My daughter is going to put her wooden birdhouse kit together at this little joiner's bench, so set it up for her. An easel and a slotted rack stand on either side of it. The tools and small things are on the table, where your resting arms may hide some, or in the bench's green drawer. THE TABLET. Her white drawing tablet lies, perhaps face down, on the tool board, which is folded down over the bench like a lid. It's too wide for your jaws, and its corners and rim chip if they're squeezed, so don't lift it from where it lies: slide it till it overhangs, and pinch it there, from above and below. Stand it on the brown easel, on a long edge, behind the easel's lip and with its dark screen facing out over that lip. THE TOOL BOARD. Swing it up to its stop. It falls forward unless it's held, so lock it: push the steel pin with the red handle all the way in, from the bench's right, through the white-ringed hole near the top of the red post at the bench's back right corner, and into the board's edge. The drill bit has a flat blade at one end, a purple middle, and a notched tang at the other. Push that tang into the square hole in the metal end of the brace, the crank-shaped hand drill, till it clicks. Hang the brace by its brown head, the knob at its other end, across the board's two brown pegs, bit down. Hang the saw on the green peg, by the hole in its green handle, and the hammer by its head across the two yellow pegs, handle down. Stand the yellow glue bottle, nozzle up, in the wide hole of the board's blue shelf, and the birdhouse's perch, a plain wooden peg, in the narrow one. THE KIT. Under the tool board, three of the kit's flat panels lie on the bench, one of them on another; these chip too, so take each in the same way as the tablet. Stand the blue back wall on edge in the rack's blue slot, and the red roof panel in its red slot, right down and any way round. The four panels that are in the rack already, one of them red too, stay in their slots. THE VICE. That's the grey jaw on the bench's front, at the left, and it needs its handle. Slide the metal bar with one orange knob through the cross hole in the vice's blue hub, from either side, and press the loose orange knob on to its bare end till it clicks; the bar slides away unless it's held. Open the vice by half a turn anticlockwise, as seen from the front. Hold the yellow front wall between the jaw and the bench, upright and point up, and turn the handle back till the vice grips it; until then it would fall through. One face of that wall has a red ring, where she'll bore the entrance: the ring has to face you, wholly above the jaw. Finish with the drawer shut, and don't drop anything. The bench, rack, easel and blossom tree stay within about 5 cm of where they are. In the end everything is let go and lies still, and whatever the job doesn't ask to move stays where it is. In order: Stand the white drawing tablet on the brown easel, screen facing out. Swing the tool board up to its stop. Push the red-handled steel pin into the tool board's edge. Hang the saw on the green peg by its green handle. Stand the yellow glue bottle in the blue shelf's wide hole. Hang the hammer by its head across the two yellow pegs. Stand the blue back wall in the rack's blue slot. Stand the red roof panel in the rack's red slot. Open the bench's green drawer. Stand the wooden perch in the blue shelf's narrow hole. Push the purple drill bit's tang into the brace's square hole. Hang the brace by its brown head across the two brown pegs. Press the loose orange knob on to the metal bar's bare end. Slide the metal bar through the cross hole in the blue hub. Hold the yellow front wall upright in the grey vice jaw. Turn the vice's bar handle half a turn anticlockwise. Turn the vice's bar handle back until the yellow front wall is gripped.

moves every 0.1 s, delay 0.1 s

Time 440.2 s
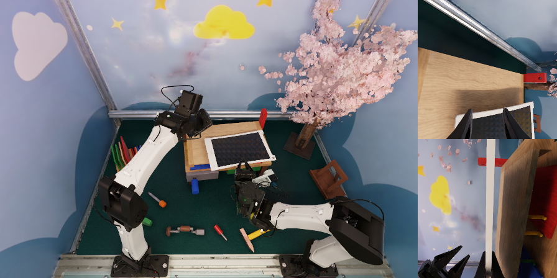C551 R535661360502502600504600498005 L498650392536567565578440519036

R511470501490488485496 L500504498
R514473501489486481496 L500504498
R512478499490488484496 L500504498
R515473497490486485496 L500504498
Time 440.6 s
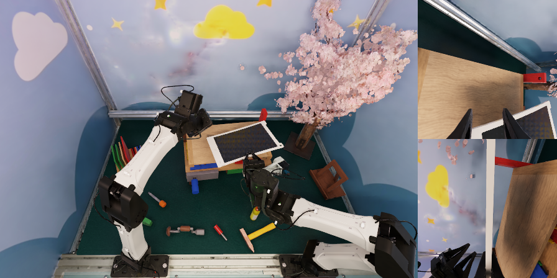C551 R540651362493511599517598491005 L498650392536567565578440519036

R516474497489484483496 L500504499
R523473497488482481496 L501502499
R527470495488482481496
R526474493488480481496
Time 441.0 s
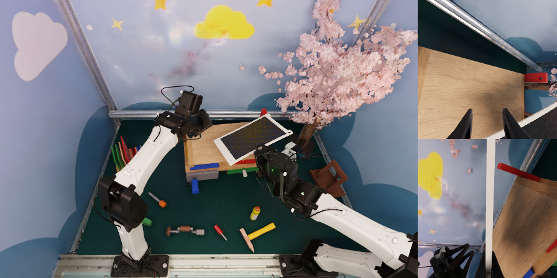C551 R548643363484524596535592483005 L498651392536568564578440519036

R525480492487478481496
R526487491487477480496
R526490489487477480496
R525493489487476481496
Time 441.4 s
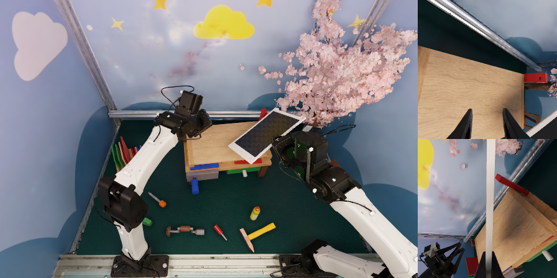C551 R561637365477540589554581478005 L498651392536568564578440519036

R524497490487475481496
R526503490487475481496
R527506489488475482496
R528508489489475483496
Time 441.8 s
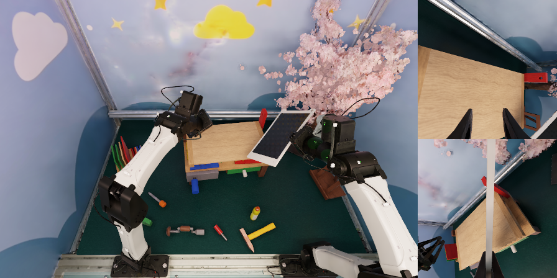C551 R575637366473558577572565476005 L498651392536568564578440520036

R528509489489475483496
R516505489493479488496
R516507489494480488496
R520509489494480488496
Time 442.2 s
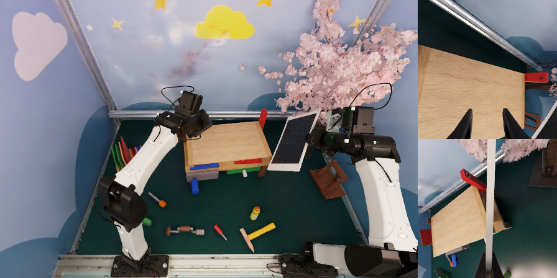C551 R586642365471571565584551481005 L498651391536568564578440520036

R520506492495483490496
R525510495495484489496
R524514494494483489496
R524513494494484490496
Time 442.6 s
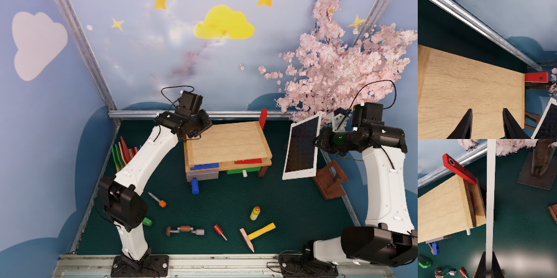C551 R596647365473579555591539489005 L498651391536568564578440520036

R527515495494485490496
R527517495494484489496
R528517495494485489496
R530519495494486489496
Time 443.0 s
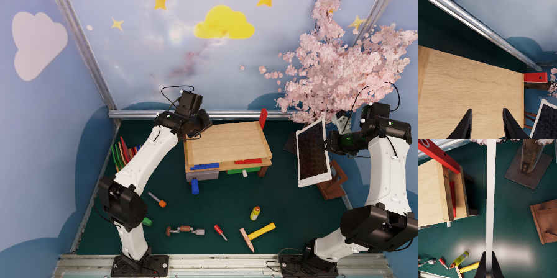C551 R607654365475586545596529498005 L498651391536568564578440520036

R532521495493486488496
R533523495493487488496
R522515496495490491496
R522516496495490492496
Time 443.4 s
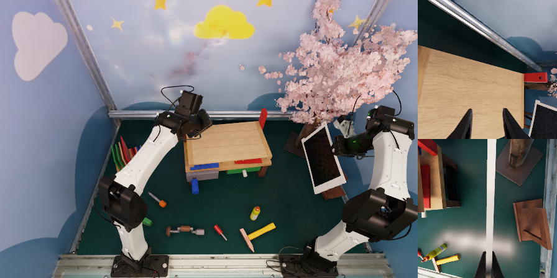C551 R618662366480591536598519506005 L498651391536568564578440520036

R524518496495490491496
R530523497494490490496
R524518497496493492496
R521519498496494493496
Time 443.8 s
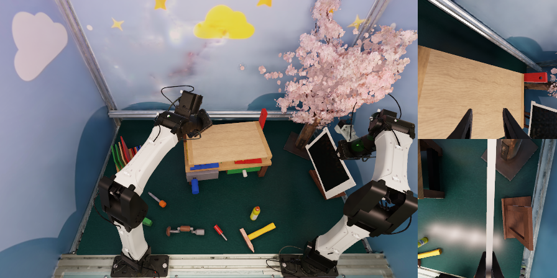C551 R626668365484594531598512514005 L498651391536568564578440520036

R518520498497494494496
R517524497495494495496
R516525497495495496496
R510517497496497498496
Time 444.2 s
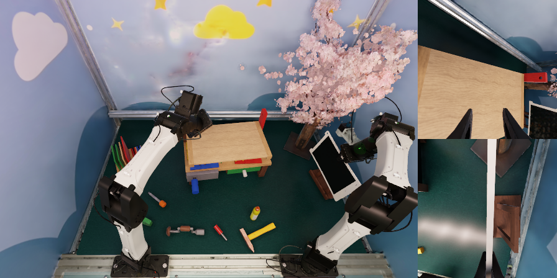C551 R632674366488595528598506519005 L498651391536568564578440520036

R505514497497498499496
R502513497
R500515496
R500514496497500500496
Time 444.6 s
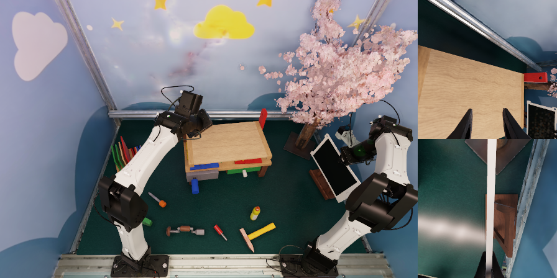C551 R634678366489596527598505521005 L498651391536568564578440520036

R501512496
R501511496
R501512496
R500510495498500500496
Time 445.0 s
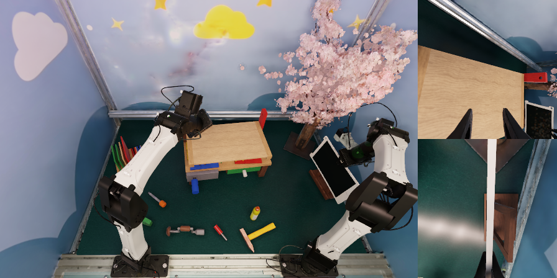C551 R634681366490596527598504521005 L498651391536568564578440520036

R499507496
R499504496
R498502496
R497502495
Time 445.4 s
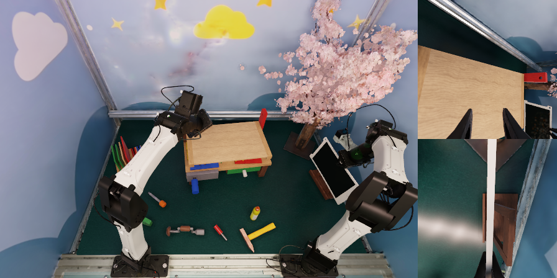C551 R635682367491596527598503522005 L498651391536568564578440520036

R497502494497500501496
R497502494
R497501495
R497501496
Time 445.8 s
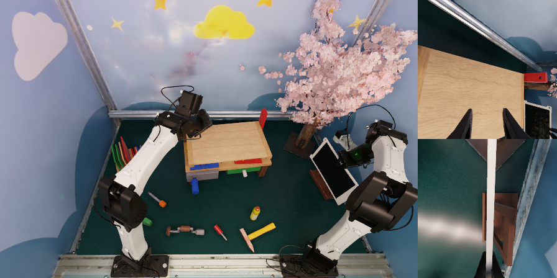C551 R635682366491596526598504522005 L498651391536568564578440520036

R498500497
R498500498
hold
hold
